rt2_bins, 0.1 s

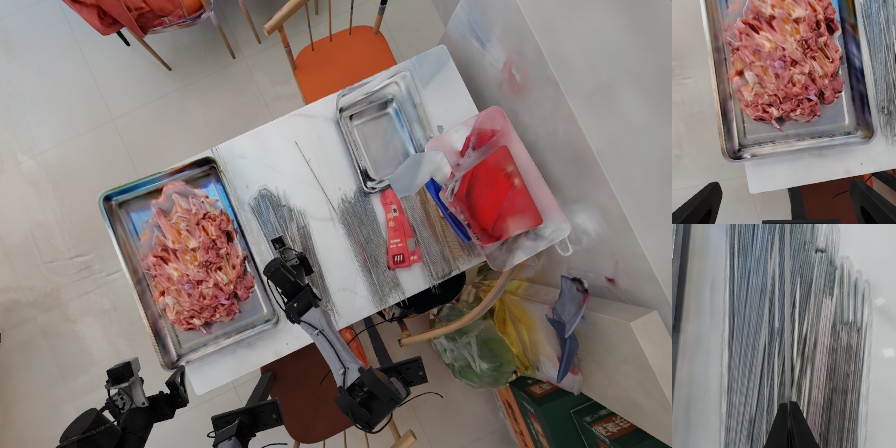R 449 -37 58, 52 7 -85, 15 -99 0, 2. L 275 271 314, 44 -1 -90, -1 -100 1, 92. Camera 454 -176 1031, 5 -2 -100, -27 -96 0

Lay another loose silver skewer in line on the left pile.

0 128 128 126 128 128 128 255 128 128 128 128 128 128 0
